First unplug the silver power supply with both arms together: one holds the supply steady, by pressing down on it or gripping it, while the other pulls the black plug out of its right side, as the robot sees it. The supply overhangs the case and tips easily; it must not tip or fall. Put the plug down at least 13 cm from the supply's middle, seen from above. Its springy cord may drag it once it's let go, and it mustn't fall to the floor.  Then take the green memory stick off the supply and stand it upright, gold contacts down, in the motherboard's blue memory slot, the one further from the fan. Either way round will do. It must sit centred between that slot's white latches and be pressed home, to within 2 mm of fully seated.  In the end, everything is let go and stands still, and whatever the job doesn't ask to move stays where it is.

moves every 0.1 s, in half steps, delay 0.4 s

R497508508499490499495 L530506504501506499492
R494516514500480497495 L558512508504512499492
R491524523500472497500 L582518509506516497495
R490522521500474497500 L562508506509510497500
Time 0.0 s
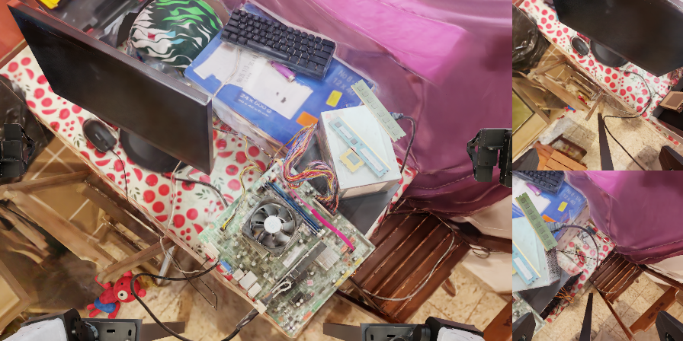C571 R584642311501587550600499500095 L406645310500590543600499502094

R488520525503472497494 L558502508511506497490
R487518527503468497494 L562502512511508497490
R486522528503464497500 L578508513511512497495
R487518524503470500500 L559504512510508496500
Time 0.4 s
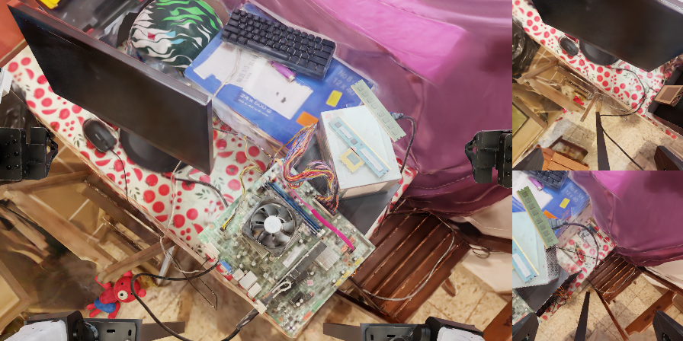C571 R583644312499587549600498507090 L415648311505591542600498493087

R487520524503470500495 L558504513511506497491
R487518524503468500495 L564504513513508496491
R484522527503464497500 L579508515513512496495
R487520521501472499500 L558502513511508494500
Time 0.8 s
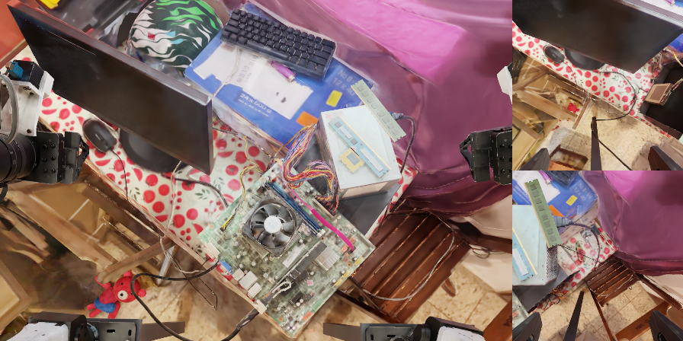C571 R582647314495588548598495518085 L425650312509589544599497485078

R486520520501470499495 L558500516513506496491
R484518521503468500495 L565504517513508496491
R484522524503464500500 L582512518511512497494
R486520520501470501500 L562510517509508497500
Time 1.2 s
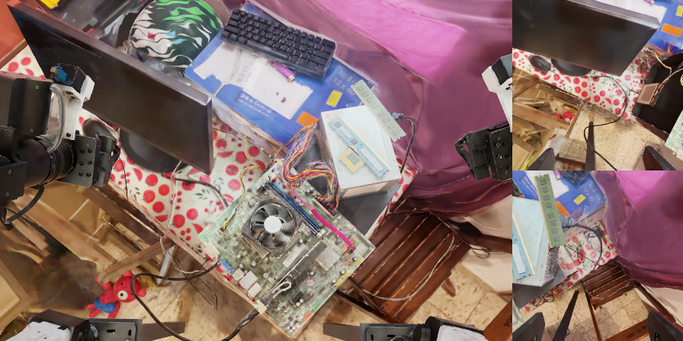C571 R581650317490588547595494531081 L437653313514588545597496477069

R484520518501470501495 L561512522509508497491
R484520518501468501495 L565512520510510496491
R484522521500464500500 L582516520510514496495
R486520517500470500500 L565512517507510496500
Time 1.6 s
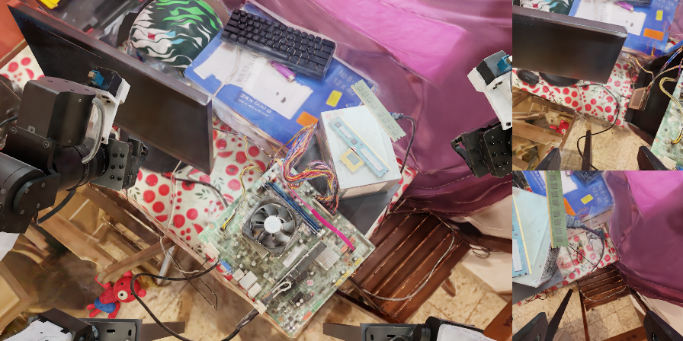C571 R580653321486588545589491545076 L450654314520585548594496467060

R486516517503470500495 L565512520510510496491
R484512518504468501495 L569512522510510496491
R481516521503464500500 L585514520510514496495
R484514518501470501500 L566512519507510496500
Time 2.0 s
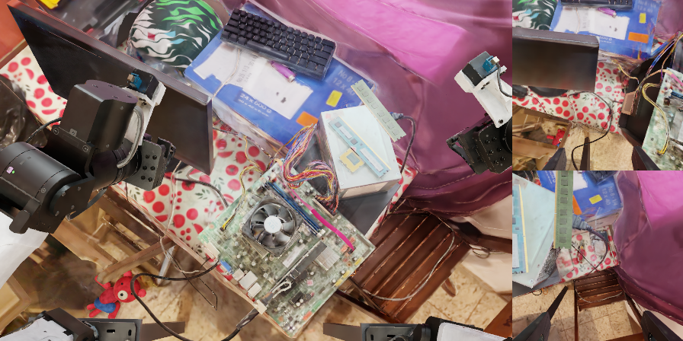C571 R578657323481589542582491556072 L461657315526584548591495460052

R483508520504468501495 L566508519510510496491
R483504520507466501495 L573502520513512493491
R483506522506464500500 L589506522513516493495
R483506517504470501500 L571504520511512494500
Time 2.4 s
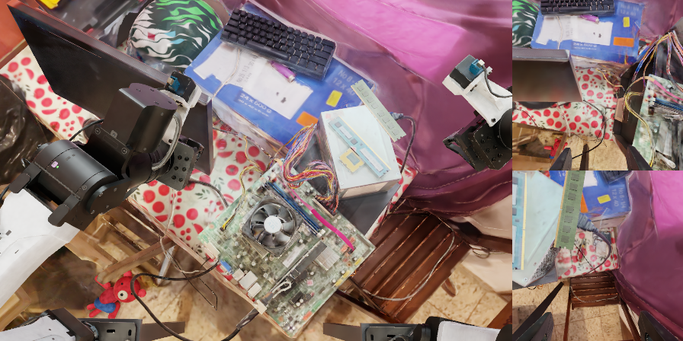C571 R578660325478590538574490567068 L472660317530582548588495452044

R483508517503470503500 L572500522511512494491
R480508517503466503500 L579490523514514492491
R477510520503462503500 L595492525516518490495
R479510513500468503500 L576492520513516493500
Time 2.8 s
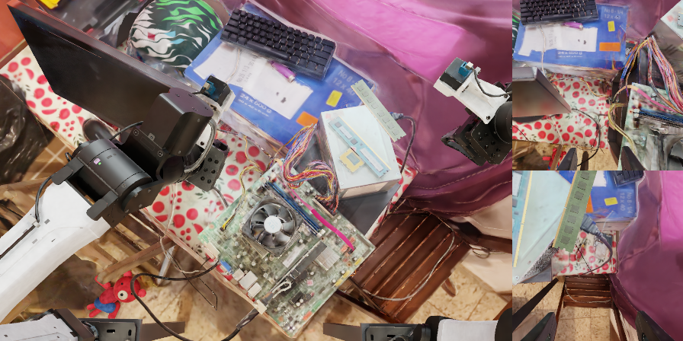C571 R577663328475590535564488576063 L483664318535581547584496445035

R476510510500468503491 L576494520513516493490
R473510510500466503491 L582490520514518492490
R472512511500462503495 L599494521516522490494
R473512507499468504500 L579494515513518493500
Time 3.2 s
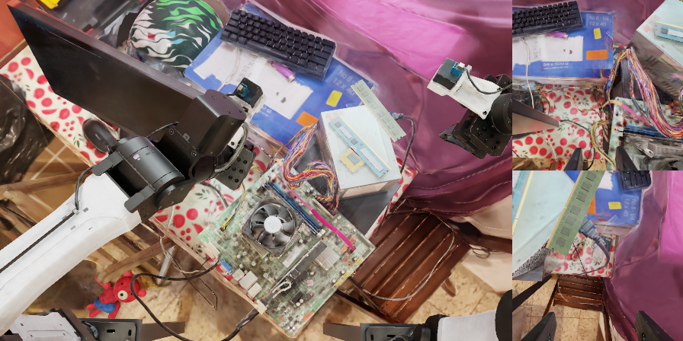C571 R577665331473590533555486582063 L492666319539579547580495440027

R473512507497468503495 L579496515513518493492
R474512508497466503495 L585492515511520492492
R473516513497464503500 L602494518513522490495
R475514505496470504500 L583496513511520492500
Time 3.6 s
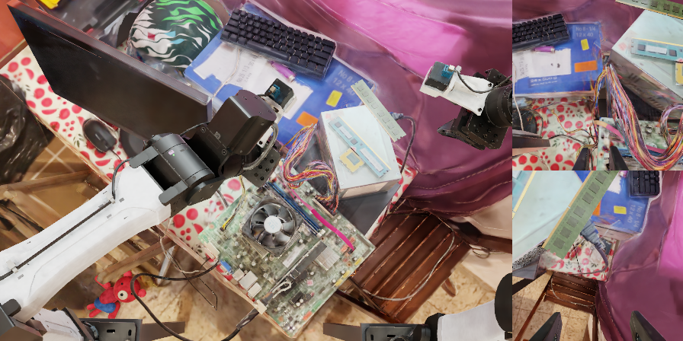C571 R576668334470591529542485590055 L505669322544577546575497434017

R475516503496468504495 L581500511510520493491
R473512504496468504495 L581498511510520493492
R475514505497466503500 L589494513511520492500
R475516503496470504500 L583498508510520493500
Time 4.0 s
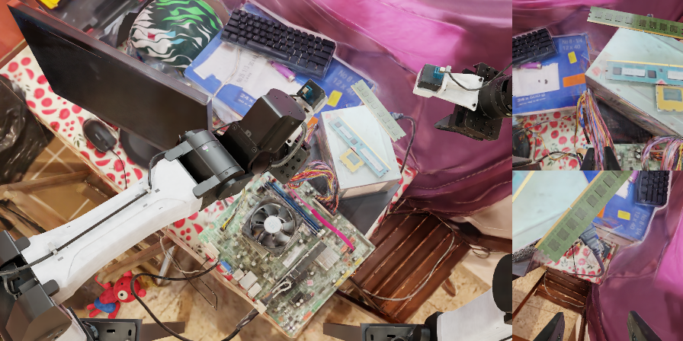C571 R575671337469592525529484594050 L516671324549575545569498428008

R473520504494466503495 L557496503509514494500
R474522508494462503495 L534490503506510494500
R473522510494462503500 L520486503506506494500
R476522504493466501494 L517484503504506496500
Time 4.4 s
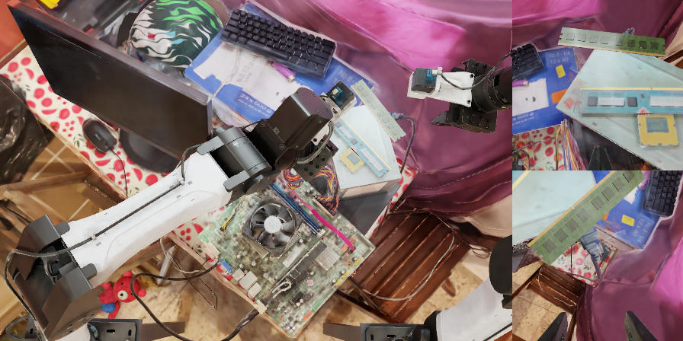C571 R573673339468592521516483597046 L527674326554572543563500423000

R477518497493470501494 L517486503504506496500
R479514496493474501500 L516486502504506496500
R480514494491476503500 L513494502
R483516494491476503500 L508500500
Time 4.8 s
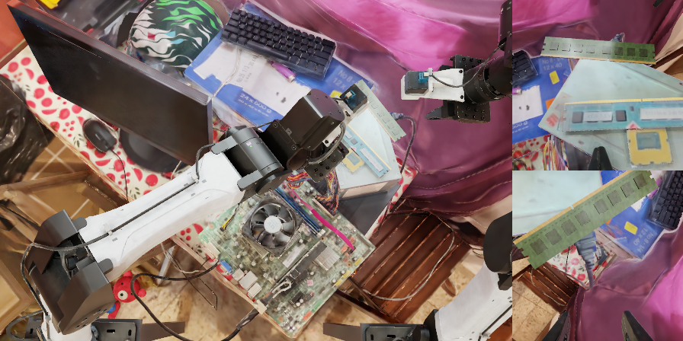C571 R572677343466593516501483599040 L531675326555572542561500421000

R484518493490478501500 L506502500
R486514489490484501500
R486508486491488503500
R486504483491492503500
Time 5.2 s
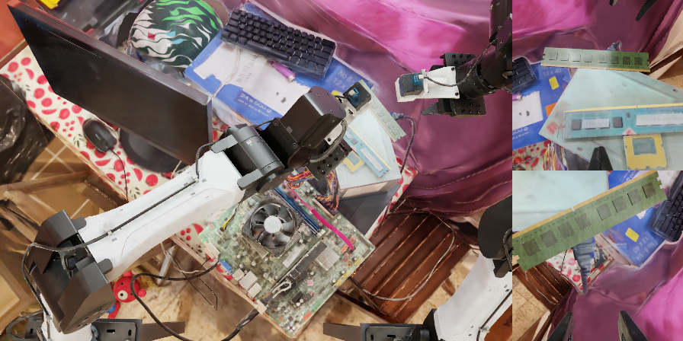C571 R570679345466593513490483598036 L532673326557570543559501419000

R489504483491494503500
R489504483491494503500
R487504484491496503500
R489504486491496503500
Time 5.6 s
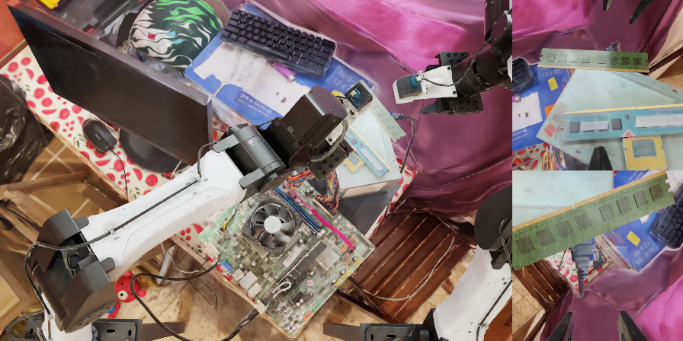C571 R570680346465593511484483597036 L532673326558570542559501419000

R492502491494498503500
R496502496
hold
hold
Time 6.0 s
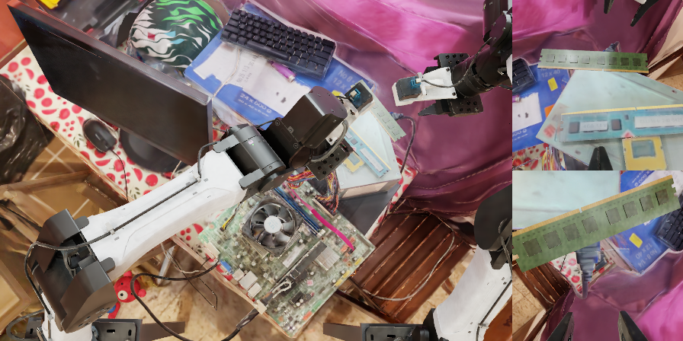C571 R569680345465593509482484597036 L533673326558570542559501419000

hold
hold
R489514500497500508500 L503516492
R479528498494498514500 L507534484
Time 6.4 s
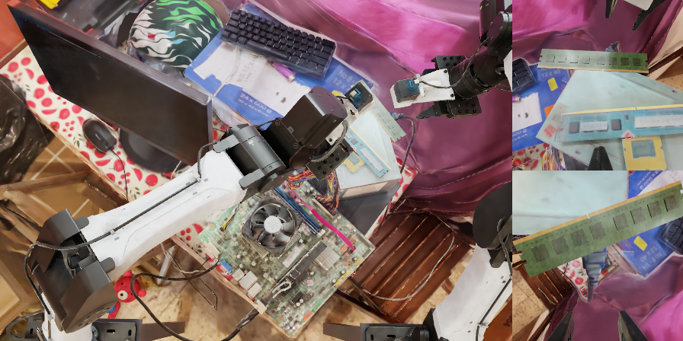C571 R568681344465593506481487597036 L533673326558570542559501419000

R479530498493498513500 L506536486
R476538496491498514500 L497540491
R475536497491498514500 L493530501
R473534496493498516500 L490532504
R479526498494500511500 L489530503497494503500
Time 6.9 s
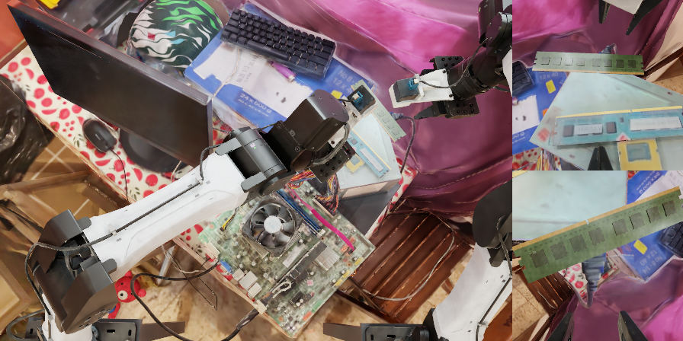C571 R567681344462593505481487597036 L534673326559569542558501418000

R482524498496500510500 L490522504499494501500
R484520498496500510500 L491518503
R483522497496500510500 L489518503497494503500
R483526497496498510500 L489520503497496503500
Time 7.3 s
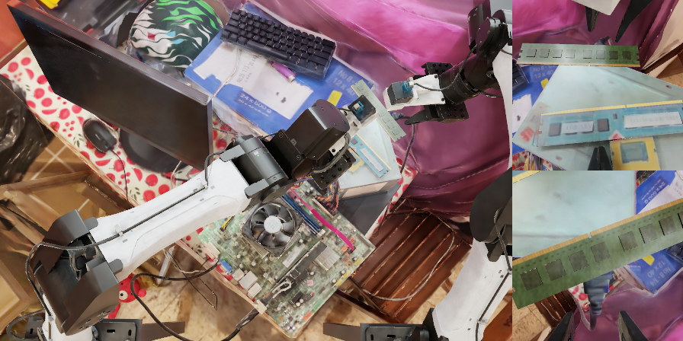C571 R564686343456590500481491598036 L535677324559569541557501418000

R482526496494498508500 L487520501496496504500
R483524497494498508500 L490518501497496503500
R486518497496500507500 L491510503
R490514496497500506500 L493508501
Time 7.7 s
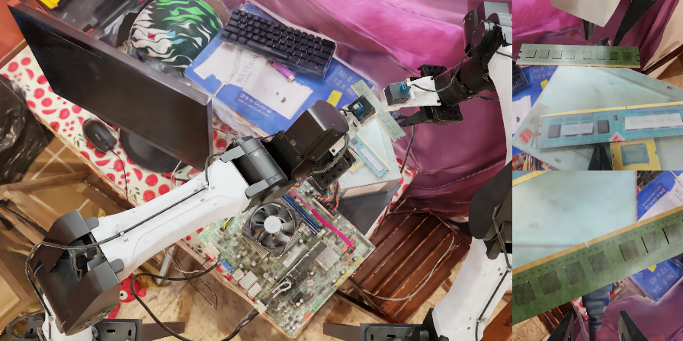C571 R562688343453588499482492598036 L535678324560568542557500418000

R493510496 L492508500
R496508496 L493508499
R496508496 L493508496
R496508496 L493508496
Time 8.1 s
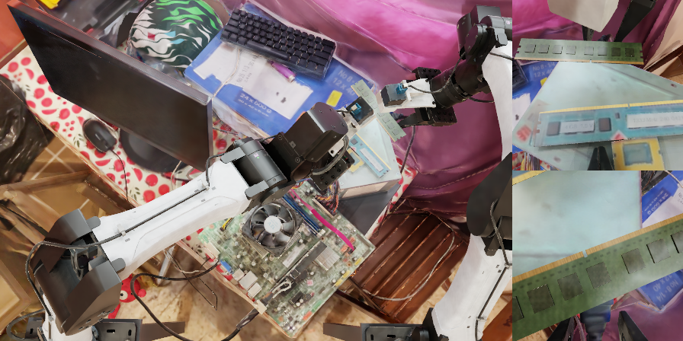C571 R561691343450587497481493598036 L535679324560568542558500418000

R497506497 L493508496
L493508496
L493508496
L493508496
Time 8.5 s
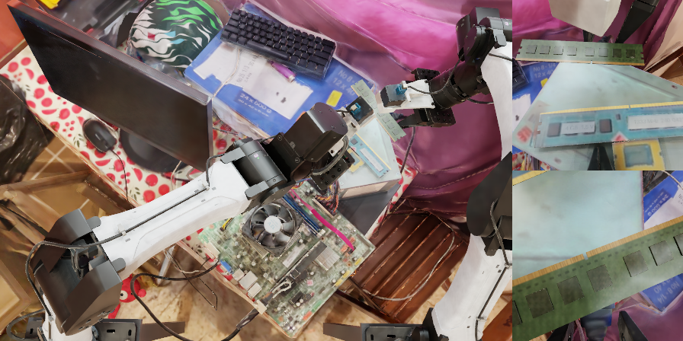C571 R560691342449586496482493598036 L535679324560568542558500419000

L493508496
L493508496
L493508496
L496506496
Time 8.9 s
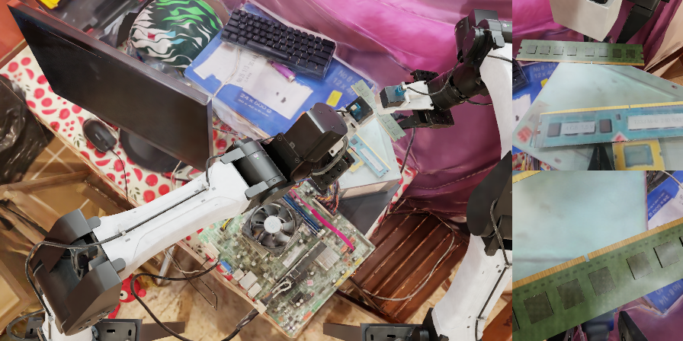C571 R560692342449586496482493598036 L535679324560568543558500419000

L496506496
L497506497
L496506499
L496506499
L497504497
R499498499500500500464 L487526490493502510500
R499498499500500500464 L479546484487504518500
R499498499500500500478 L469566477483504525500
R499498499500500500478 L463580471479502530500
R499498499500500500478 L461588471479502530500
R506498500 L461586471479502530500
R510498501 L462586473479502530500
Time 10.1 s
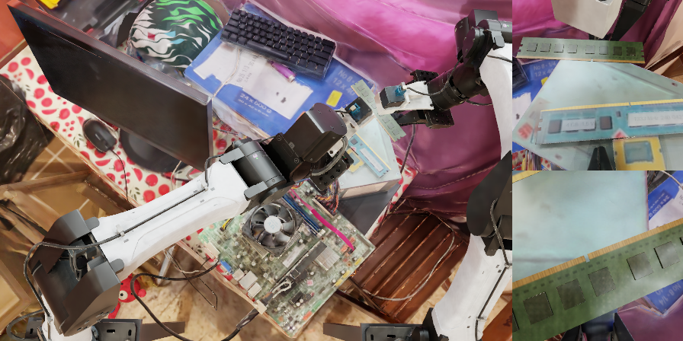C571 R560692342449586496481493598022 L534679324559569542558500419000

R516498502 L462586473479502530500
R523498503 L462586473480502528500
R530498504 L463586471480502528500
R532498504 L465586473480502528500
R537498506 L465586473480502528500
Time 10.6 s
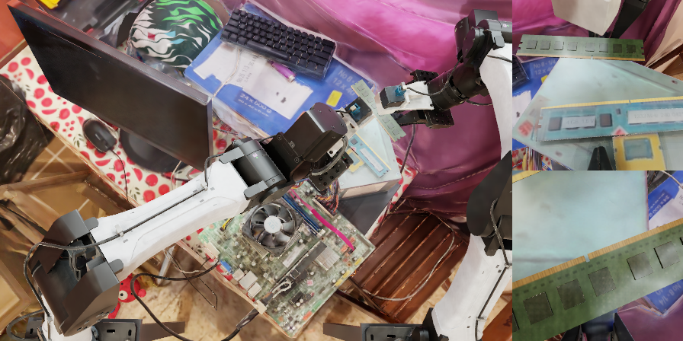C571 R560692342449586496481493598022 L534679323558570542558500419000

R542498506 L465586473480502528500
R547498507 L465586473480502528500
R551498509 L465586473480502528500
R542498506 L465586473480502528500
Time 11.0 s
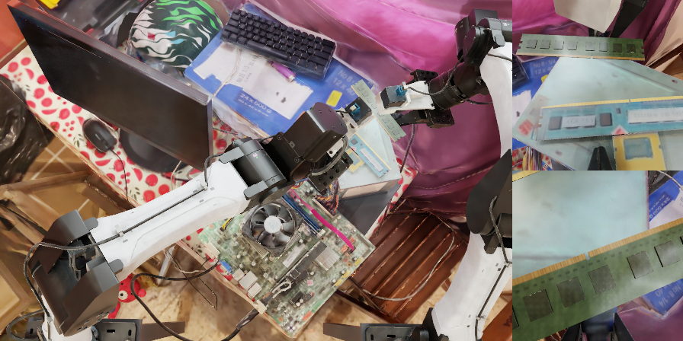C571 R560692342448585495480493598022 L534679323558570542558500419000

R527500502 L463586474480502528500
R520504500 L465586473480502528500
R517504500 L465586473480502528500
R517504503 L465586473480502528500
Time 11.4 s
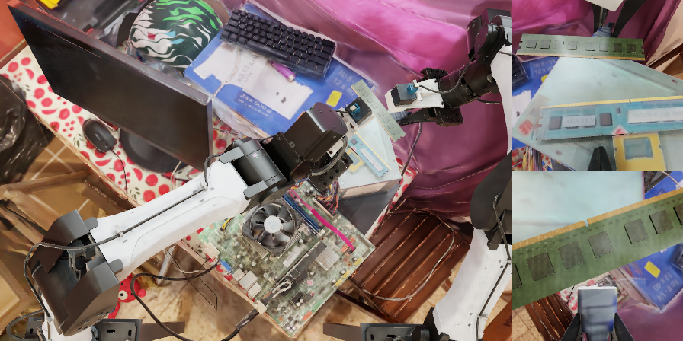C571 R564692343447585496481492598022 L534679323558570542558500419000

R517504503 L463586474480502528500
R513504502 L465586473480502528500
R510502499 L465586473480502528500
R509500497 L465586473480502528500
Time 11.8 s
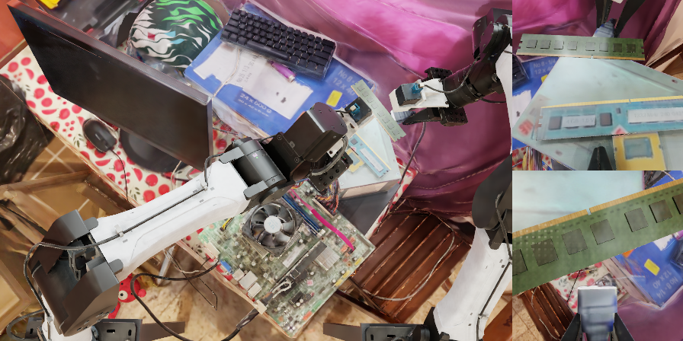C571 R566691343447585497481492598022 L534679323558570542558500419000

R506500500 L465586473480502528500
L463586474480502528500
L465586473480502528500
L465586473480502528500
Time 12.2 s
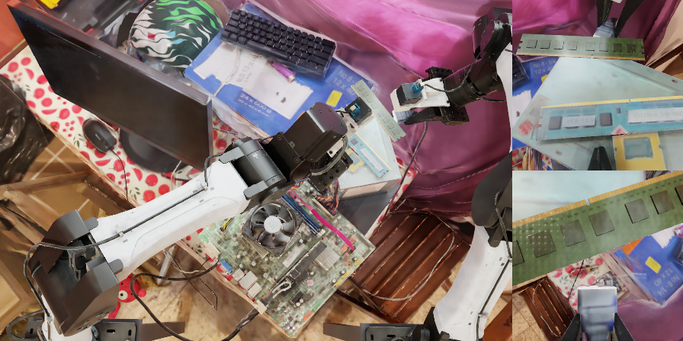C571 R567692344448585496481493598022 L534679323558570542558500419000

L465586473480502528500
R500504508499510504490 L463556471483502522500
R501510516497518508490 L462526473487502518500
R501514524496526513490 L462496473490502513500
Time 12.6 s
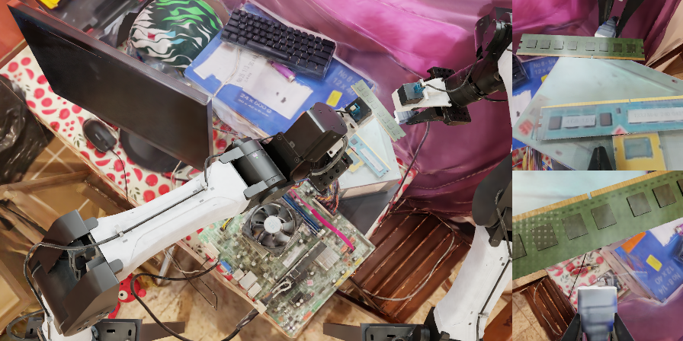C571 R567692344449586496481493598022 L534679323558570542558500419000

R500512523497524511490 L470492479493502510500
R494516525496528516490 L470466484499500501500
R490518530496530518490 L473436490507500490500
R488524531493532521490 L480390500517500475500
R490530535493534521490 L472376505523500469500
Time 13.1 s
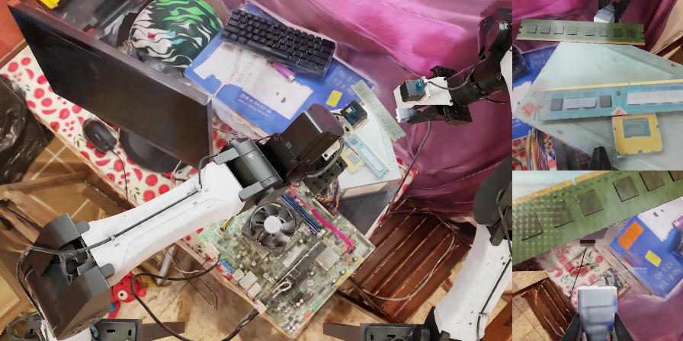C571 R569693345448585498487494599022 L530679321554574539558500419000

R486532537491534523490 L460392505523500469500
R484534538493536524490 L450422501519502473500
R484524532494528520490 L474436508517504475500
R481530535494528520490 L482434510519506473500
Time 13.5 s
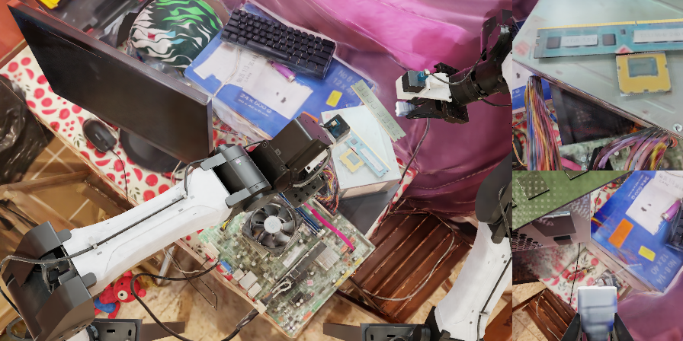C571 R569695348445583503498495600022 L522683315547582534558500419000

R477536539496528521490 L479432507520508472500
R473546544494530523490 L463434500520508472500
R474538534494524520490 L482428507521508470500
R471540537497520520490 L486430508524510465500
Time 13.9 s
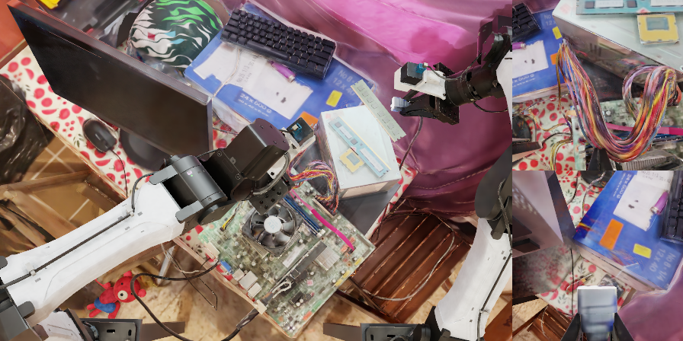C571 R569700353440579508514500599022 L507678312547581536561501421000

R464540538498518518490 L483438506527514462500
R456548541497518520490 L465448498529516461500
R457540531497514517490 L487436507529516461500
R447546532498512516490 L499434510536522454500
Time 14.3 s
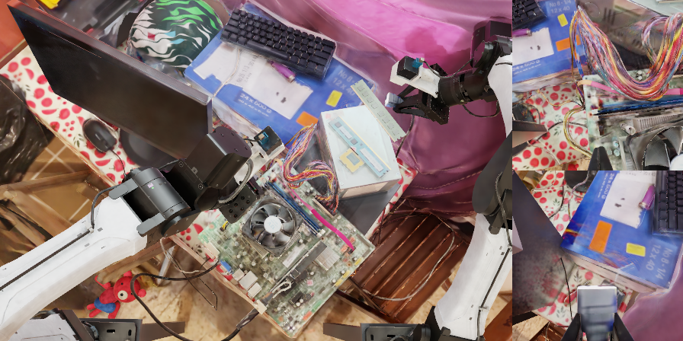C571 R568706358437577513525504597022 L496679308547581536561500421000

R443552536501512516490 L500440508540526447500
R445548535501510516490 L496448507539526448500
R439558535503508514490 L501438507541528445500
R436558538506508514490 L511426511549532441500
